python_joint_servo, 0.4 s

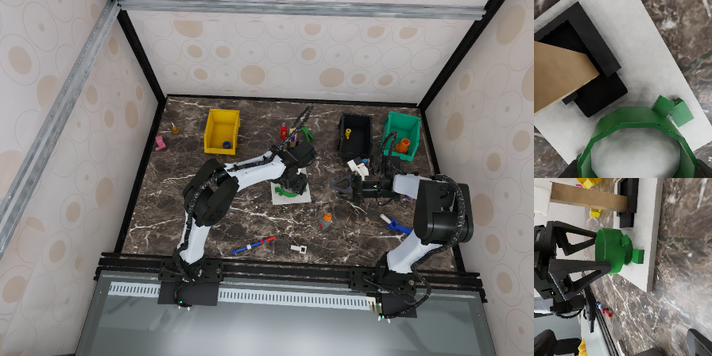R joints -2 98 43 -26 -66 1, 278 -162 85, 11 91 -39, 11 -40 -91, 94. L joints -48 116 85 -45 -3 -22, 304 -9 62, 21 -14 -97, -42 -91 4, 74. Camera -156 48 978, 46 3 -89, 5 -100 0
right.servo_j([-0.034, 1.711, 0.757, -0.455, -1.157, 0.010])
right.gripper.move(0.094)
left.servo_j([-0.846, 2.019, 1.481, -0.783, -0.060, -0.389])
left.gripper.move(0.074)

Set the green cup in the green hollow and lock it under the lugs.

left.servo_j([-0.845, 2.042, 1.460, -0.750, -0.059, -0.383])
left.gripper.move(0.033)
